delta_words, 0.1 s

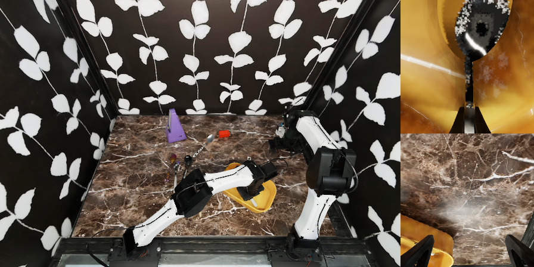R 388 753 495, 0 100 -1, 100 0 -2, 92. L 231 856 336, 15 99 4, 89 -15 43, 12. Camera 877, 1 77 63, 100 -1 0

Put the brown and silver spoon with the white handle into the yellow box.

R right 0 L left 2 down 3 away 3 tipaway 1 ccw 1 tipleft 1 close 6
